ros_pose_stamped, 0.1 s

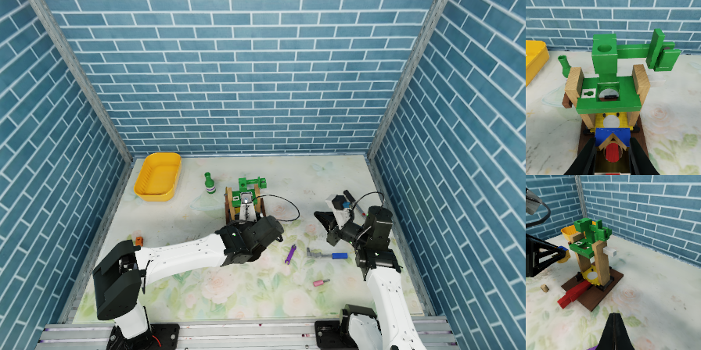R 282 -221 227, 68 68 -27, 71 -71 -2, 0. L 314 -3 192, 89 8 -44, 8 -100 0, 31. Camera -126 -45 914, 64 -1 -77, -2 -100 0
right_pose: {position: {x: 0.2825, y: -0.2207, z: 0.2269}, orientation: {x: -0.738, y: -0.299, z: -0.557, w: 0.237}}
right_gripper: {position: 0.0000}
left_pose: {position: {x: 0.3140, y: -0.0030, z: 0.1924}, orientation: {x: -0.849, y: -0.034, z: -0.526, w: 0.024}}
left_gripper: {position: 0.0305}

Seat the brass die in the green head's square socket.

right_pose: {position: {x: 0.2825, y: -0.2207, z: 0.2267}, orientation: {x: -0.738, y: -0.299, z: -0.556, w: 0.237}}
left_pose: {position: {x: 0.3281, y: -0.0005, z: 0.2057}, orientation: {x: -0.834, y: -0.052, z: -0.548, w: 0.037}}
left_gripper: {position: 0.0000}
